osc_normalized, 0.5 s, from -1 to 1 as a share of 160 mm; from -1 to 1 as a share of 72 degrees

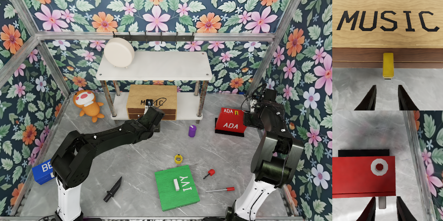R 426 -459 131, 42 -9 -90, -19 -98 1, 31. L 442 24 126, 77 -3 -64, -3 -100 0, 33. Camera -130 -44 883, 64 -1 -76, 0 -100 1

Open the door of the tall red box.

[0.000, 0.002, -0.004, 0.002, 0.002, 0.000, 0.33, 0.000, 0.000, 0.000, 0.000, 0.000, 0.000, 0.29]
